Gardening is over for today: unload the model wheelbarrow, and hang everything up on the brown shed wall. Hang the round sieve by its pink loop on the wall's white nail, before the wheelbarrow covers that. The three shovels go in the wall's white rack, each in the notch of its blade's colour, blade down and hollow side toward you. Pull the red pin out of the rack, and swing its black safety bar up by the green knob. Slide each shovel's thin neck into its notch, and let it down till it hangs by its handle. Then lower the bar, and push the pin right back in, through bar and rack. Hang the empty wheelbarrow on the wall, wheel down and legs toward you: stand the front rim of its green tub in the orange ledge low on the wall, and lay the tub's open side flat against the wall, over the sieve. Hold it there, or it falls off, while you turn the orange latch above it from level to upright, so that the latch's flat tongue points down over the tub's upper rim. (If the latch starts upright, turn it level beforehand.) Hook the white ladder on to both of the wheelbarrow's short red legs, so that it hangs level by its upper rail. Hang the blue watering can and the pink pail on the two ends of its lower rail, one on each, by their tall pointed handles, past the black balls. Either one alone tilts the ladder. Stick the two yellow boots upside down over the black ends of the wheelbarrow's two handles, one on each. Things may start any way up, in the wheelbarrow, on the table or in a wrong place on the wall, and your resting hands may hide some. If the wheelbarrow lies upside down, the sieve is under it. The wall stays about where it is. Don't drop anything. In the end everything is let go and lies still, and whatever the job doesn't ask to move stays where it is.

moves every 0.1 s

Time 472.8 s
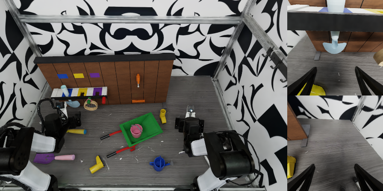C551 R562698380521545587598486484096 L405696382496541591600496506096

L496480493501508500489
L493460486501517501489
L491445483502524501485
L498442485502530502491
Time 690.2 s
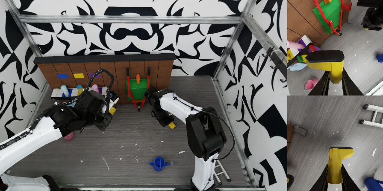C551 R532697371527595517552500414028 L465659355529575559579517440028

R515482507517497480490 L516443546523488484500
R515481507517498481504 L515443544523489484500
R514481507517497481500 L515440545524488483500
R515480507518497480490 L514438545524488483500
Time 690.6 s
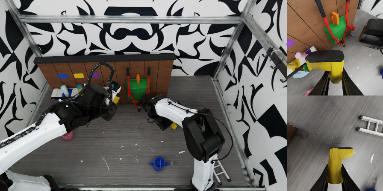C551 R534698370541587525556497417028 L470652365531563571583518448028

R515480508518497481490 L513439543523489483500
R514480509518497481490 L513437543524489482500
R513481511519497481504 L513436543525488482500
R512481511518497482500 L511438540524489482500
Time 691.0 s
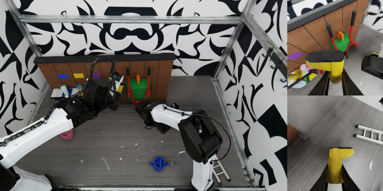C551 R535698369552579534560496420028 L474645375531552580587518455028

R513488515518496479490 L511436540524489481500
R513494520519495476490 L510435540525489481500
R513506523517495476490 L509434538524489481500
R511514523516495478504 L508436535524489482500
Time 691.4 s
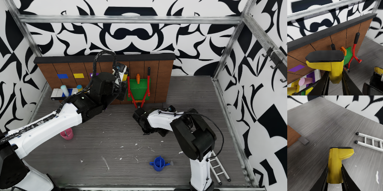C551 R538702372563563545563492423028 L480637387529535589592515464028

R507517520514496484500 L506438532523490482500
R504518517512498490490 L505438530522490482500
R501514514511499494490 L504439529522491483500
R500510512509499495490 L503441528522491483500
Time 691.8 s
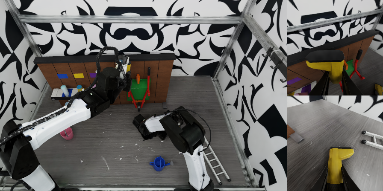C551 R539711374567554550564491423028 L484630396526521594595511471028

R501502510508499496504 L499447520519492485500
R501500507505499498500 L498456516517493487500
R501500504503499499490 L497462513516493488500
R501500502 L496469510514494489500
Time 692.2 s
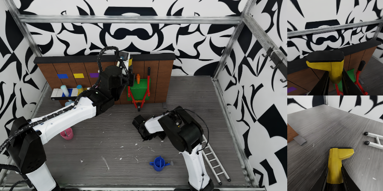C551 R539711376568550553564495423028 L486627401524512596597508475028

R501500502 L495474507512495491500
R502500501500500498504 L494474503510496492500
L493478502509497493500
R502500501500500498490 L493485501508497494500
